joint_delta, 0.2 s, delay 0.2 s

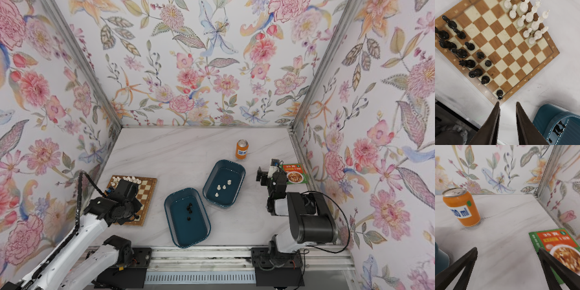R joints -2 89 16 53 4 0, 369 -328 89, 94 -10 -34, -9 -99 3, 95. L joints -16 46 34 -60 -14 -62, 168 296 94, 36 15 -92, 71 -68 17, 26. Camera -120 -60 882, 63 -1 -77, 0 -100 1

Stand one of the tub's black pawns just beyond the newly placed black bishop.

L291611584493486361501
